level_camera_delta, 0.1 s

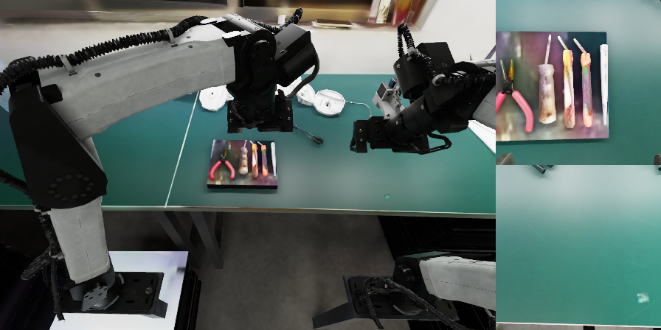R 288 377 359, 1 91 42, 100 0 -2, 93. L 26 347 394, 7 89 45, 100 -6 -4, 85. Camera 547, -1 78 63, 100 1 0

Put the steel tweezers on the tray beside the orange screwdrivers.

R500500500500500500501 L458489488501497506508
